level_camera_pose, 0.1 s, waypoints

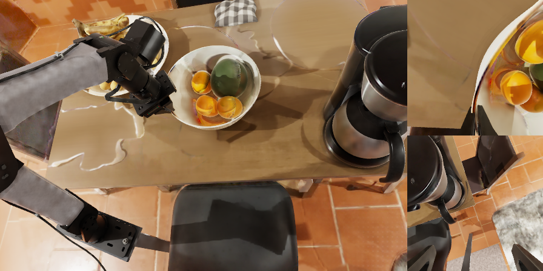R 342 365 128, 16 87 46, 95 -1 -32, 92. L -188 596 366, 21 97 9, 86 -23 45, 5. Camera 689, -15 89 42, 99 17 0
R586591282516587546595499468092 L453649341521597509586477545005

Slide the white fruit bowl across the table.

L440649336526596513585471545002
